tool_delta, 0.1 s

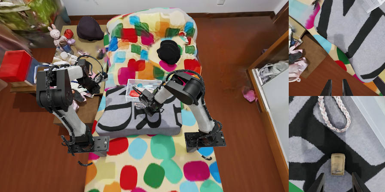R 38 956 407, -14 98 13, 68 0 73, 41. L -300 822 488, 15 98 12, 67 -1 -74, 16. Camera 996, 0 88 48, 100 0 0

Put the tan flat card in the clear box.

R497500517499500503501 L500500500500500500501
